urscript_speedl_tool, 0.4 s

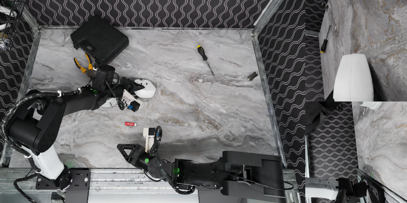R -101 727 106, -86 23 46, 20 97 -11, 31. L -45 788 360, 82 52 24, -34 79 -52, 39. Camera 852, 1 93 37, 100 -1 0

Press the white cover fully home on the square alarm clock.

speedl(in_tool([-0.001, 0.003, 0.000, -0.02, 0.01, 0.00]), a=5) # right
rq_move(174) # right
speedl(in_tool([-0.027, 0.004, 0.003, -0.06, -0.05, -0.23]), a=5) # left
rq_move(255) # left
